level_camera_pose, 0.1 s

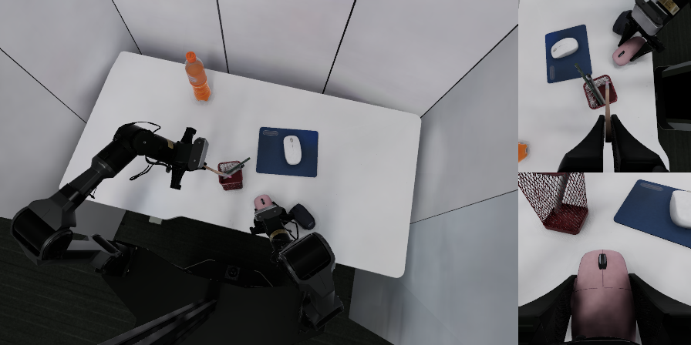R 22 1065 200, -27 63 73, 93 -2 36, 55. L -160 856 283, 50 87 1, -23 14 -96, 5. Camera 1105, 0 96 29, 100 0 0
R506766300473563573593498536055 L460714321550587501477514404005

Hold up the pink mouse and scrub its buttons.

R505770302473562573593498536015 L459716323546588506461526412000
